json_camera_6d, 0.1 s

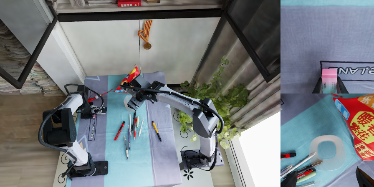R -36 39 911, -42 23 88, 49 -75 44, 92. L -313 142 985, 1 51 86, 9 85 -51, 21. Camera 933, -1 -51 -86
{"right": {"position": [-0.036, 0.039, 0.911], "rotation": [-0.761, -0.616, -0.204, 0.492, -0.754, 0.435], "gripper": 0.092}, "left": {"position": [-0.313, 0.142, 0.985], "rotation": [0.996, -0.086, 0.037, 0.093, 0.853, -0.513], "gripper": 0.021}}

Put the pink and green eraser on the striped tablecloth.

{"right": {"position": [-0.037, 0.039, 0.913], "rotation": [-0.762, -0.614, -0.205, 0.490, -0.754, 0.437], "gripper": 0.092}, "left": {"position": [-0.313, 0.143, 0.985], "rotation": [0.995, -0.090, 0.039, 0.097, 0.853, -0.512], "gripper": 0.000}}
